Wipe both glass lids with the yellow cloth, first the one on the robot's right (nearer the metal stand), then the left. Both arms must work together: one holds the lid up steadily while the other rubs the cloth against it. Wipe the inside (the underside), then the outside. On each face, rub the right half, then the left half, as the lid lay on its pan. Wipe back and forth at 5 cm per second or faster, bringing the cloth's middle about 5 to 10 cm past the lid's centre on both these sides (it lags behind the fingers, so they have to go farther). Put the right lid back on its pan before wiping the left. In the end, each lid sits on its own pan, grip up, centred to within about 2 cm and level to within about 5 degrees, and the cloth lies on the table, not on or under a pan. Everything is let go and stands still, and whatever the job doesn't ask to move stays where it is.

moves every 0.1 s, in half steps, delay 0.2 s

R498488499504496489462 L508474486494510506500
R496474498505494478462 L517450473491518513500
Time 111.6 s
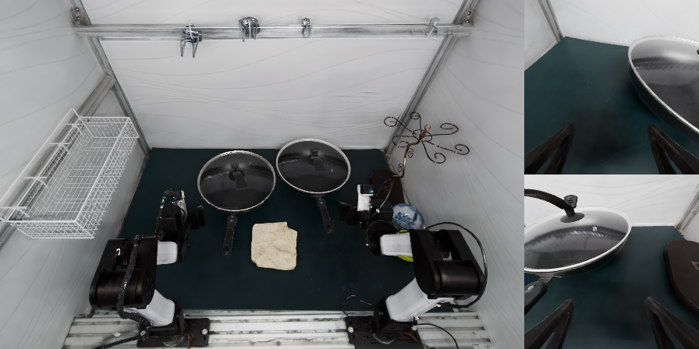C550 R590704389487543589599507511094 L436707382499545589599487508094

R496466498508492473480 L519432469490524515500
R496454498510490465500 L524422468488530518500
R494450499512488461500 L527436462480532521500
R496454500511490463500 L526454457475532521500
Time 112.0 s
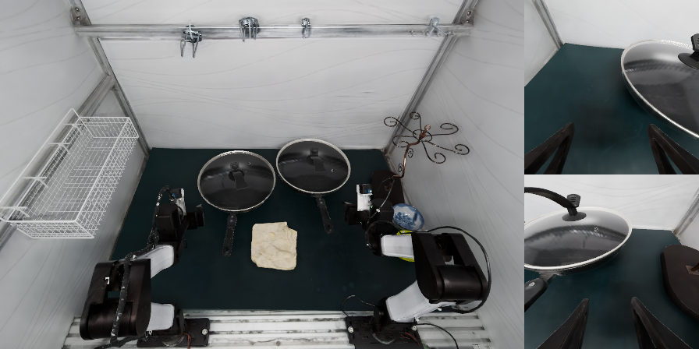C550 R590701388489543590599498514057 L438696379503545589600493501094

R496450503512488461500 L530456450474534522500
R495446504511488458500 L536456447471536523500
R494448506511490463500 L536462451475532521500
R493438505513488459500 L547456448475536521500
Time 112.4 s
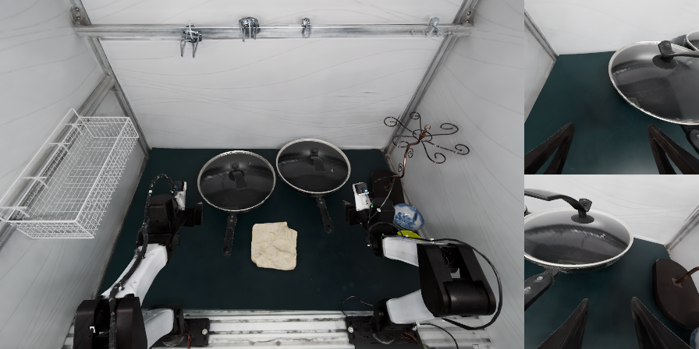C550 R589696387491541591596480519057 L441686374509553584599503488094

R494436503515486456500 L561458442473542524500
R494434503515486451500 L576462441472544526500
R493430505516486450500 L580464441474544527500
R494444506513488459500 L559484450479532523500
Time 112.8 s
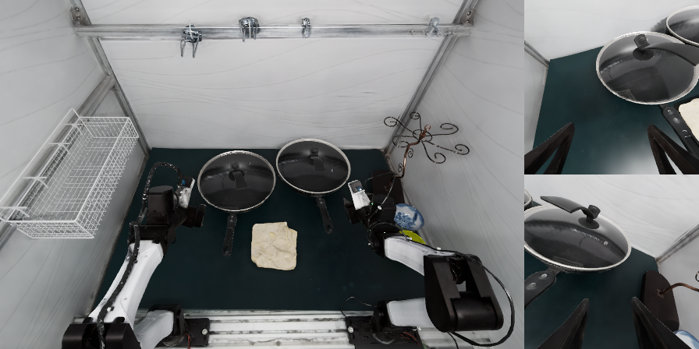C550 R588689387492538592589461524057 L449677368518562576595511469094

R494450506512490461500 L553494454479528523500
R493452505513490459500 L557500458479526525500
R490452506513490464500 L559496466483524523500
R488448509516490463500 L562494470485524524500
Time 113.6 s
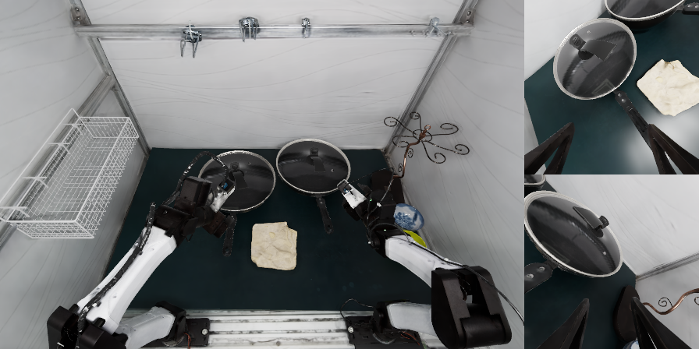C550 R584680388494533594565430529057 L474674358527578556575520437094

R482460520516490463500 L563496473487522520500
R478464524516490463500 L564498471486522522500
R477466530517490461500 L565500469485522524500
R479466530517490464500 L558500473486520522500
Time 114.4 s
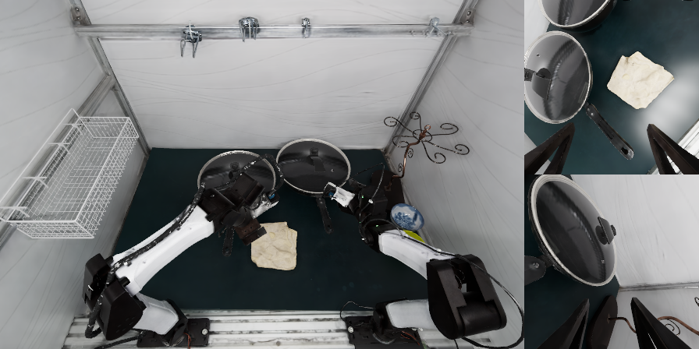C550 R577679392493529595533411530057 L498676350523590538550522416094

R469466540524488461500 L540540472484530525500
R474466536522490469500 L533532477487526520500
R472468535521490466500 L530546478487528520500
R472466535522490464500 L524556477484530521500
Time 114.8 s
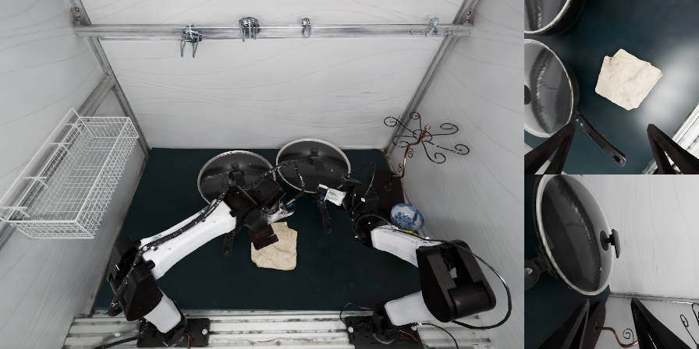C550 R573680396491527596514405528057 L507682347518594528536520409094

R472466535520492468500 L523552478487528520500
R481468526517494477500 L526564478484530521500
R490466518514498487500 L523564478483530518500
R495466513512498495500 L521564482484530516500
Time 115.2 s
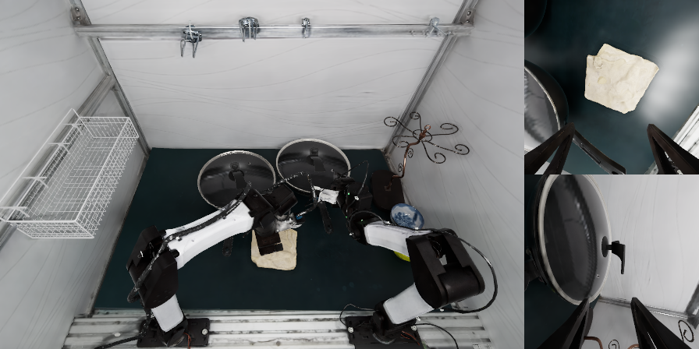C550 R569680399490524597498403524057 L510692345510597521523518404094

R494470511510500499500 L518544485488524509500
R494472511510500499500 L517536486492522507500
R494472511509500500500 L517532486492520507500
R494476511509500500500 L513538484491518509500
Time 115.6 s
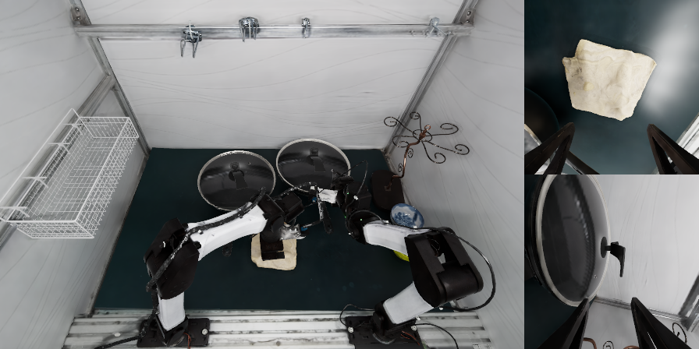C550 R569679400490522597496403522057 L512700344506599515512514402094

R494486506 L511540483488516509500
R497496501 L509532484489514508500
L508524486490514506500
L508522486492514507500
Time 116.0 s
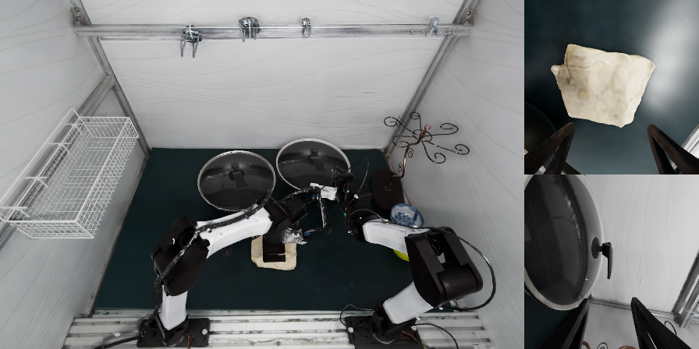C550 R568676401490518598496402518057 L513705343503599512505512401094

L508522486492512507500
L509522487492512507500
L508518489493510505500
L508510490494508503500
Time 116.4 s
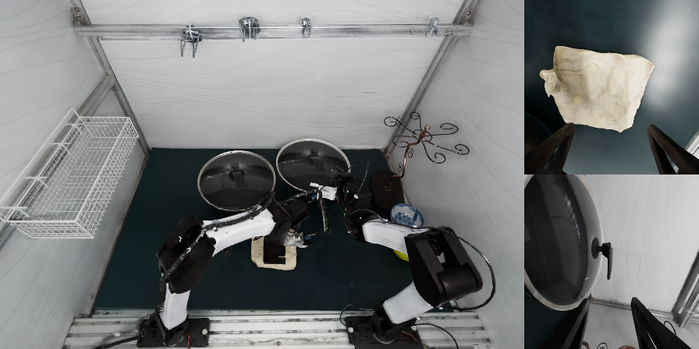C550 R568676401490518598496402518057 L514708343501600510501510400094

L508504490495506502500
L506500489495506502500
L506500489495506502500
L506500489495504502500
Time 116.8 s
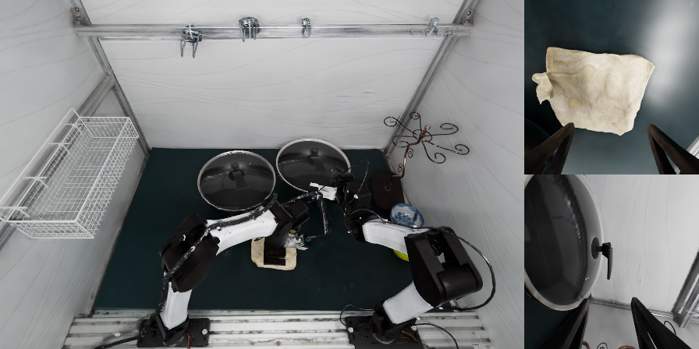C550 R568676401490518598496402518057 L514709343500600509499509400094

L505502491495504502500
L505502491495504502500
L499504493495502502500
L495502493
L494500494
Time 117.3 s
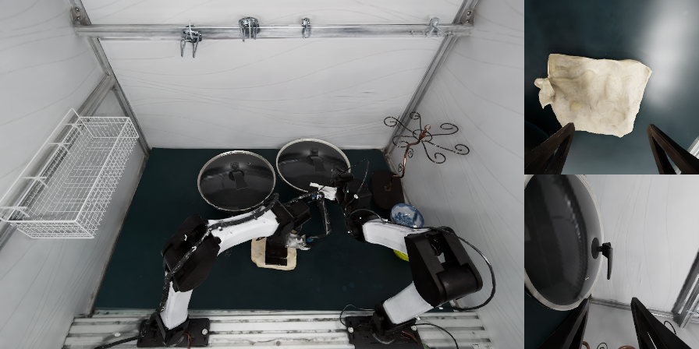C550 R568676401490518598496402518057 L516709342501600508498509400094

L495500497
hold
hold
hold
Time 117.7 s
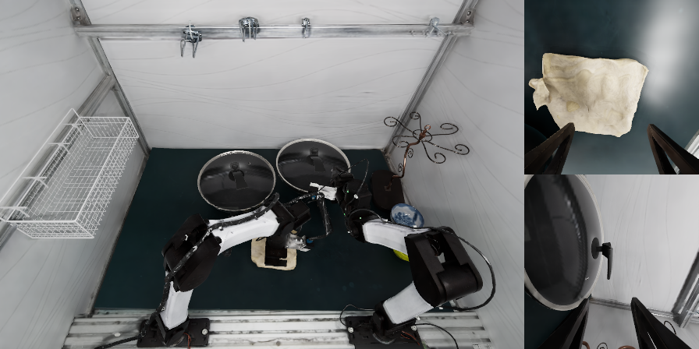C550 R568676401490518598496402518057 L515710341500600507498507400094

hold
L497520501496500500500
L497538501490502501500
L496544500490502501500
L496550503490500501500
L496544507494500499500
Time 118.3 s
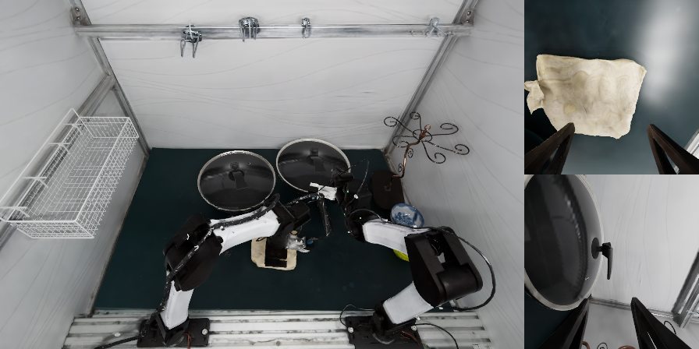C550 R568676401490518598496402518057 L515713341500600503496503400094

L498540508
L496534507
L497532505
L497530505
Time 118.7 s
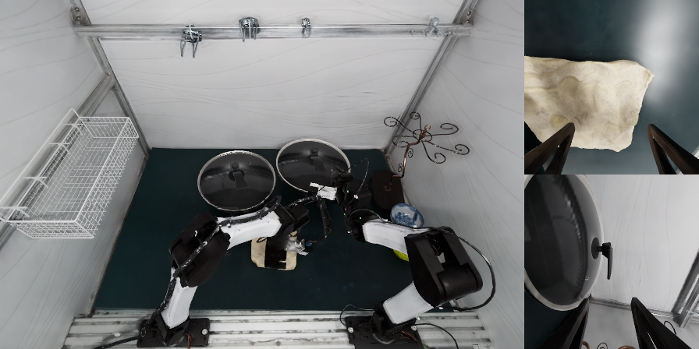C550 R568676401490518598496402518057 L515717341499600501496501400094

L495530504
L494530503
L494530503
L494526503
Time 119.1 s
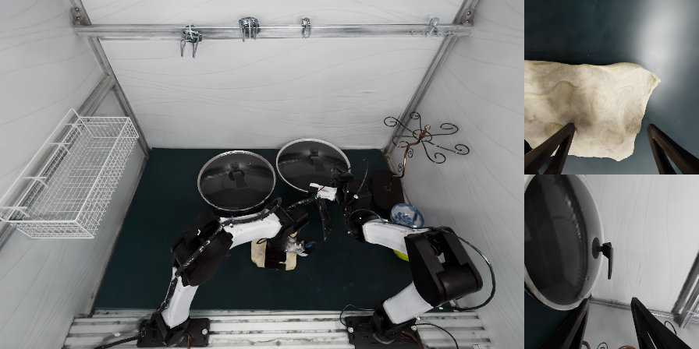C550 R568676401490518598496402518057 L515720341500600501495501400094

L494524503
L492522502
L492522502
L492522502
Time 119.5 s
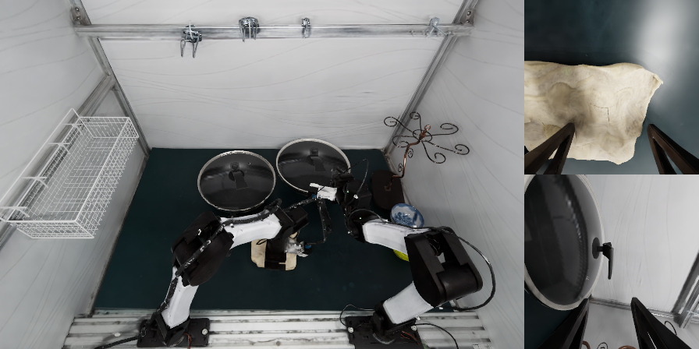C550 R568676401490518598496402518057 L516720341500600501495501400094

L492522502
L493520501
L493516501
L493514501
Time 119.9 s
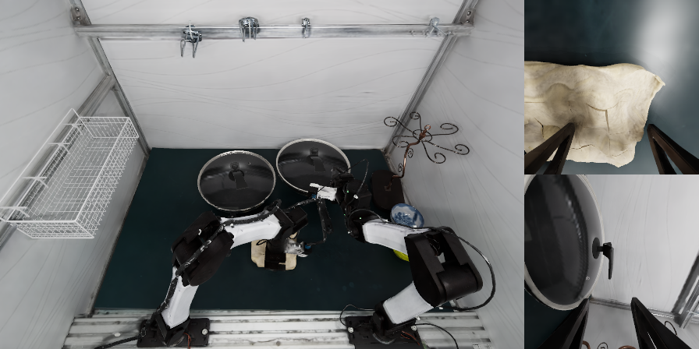C550 R568676401490519598496402518057 L516721341501600501495501400094

L493512501
L493512501
L493512501
L493512501
L493512501
L493512501
L493512501
L493510501
L493512501
L493512501
L494512511498498504460
L494512519498498504460
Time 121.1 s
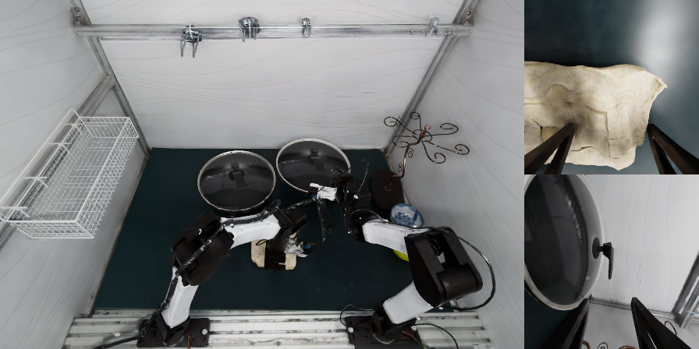C550 R568676401490519598496402518057 L516722341501600501495501400094

L496510520495500504460
L494512528497500505460
L491528529499498506460
L490546522496498507460
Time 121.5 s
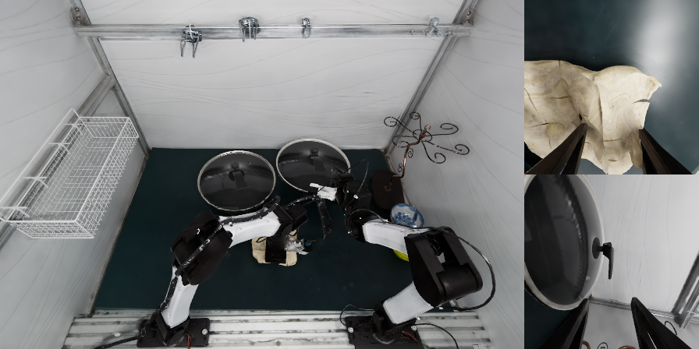C550 R568676401490519598496402518057 L516717344503600501496502400050

L490552490487502511460
L488550480486504513461
L488546480486504513462
L489542478484504512462
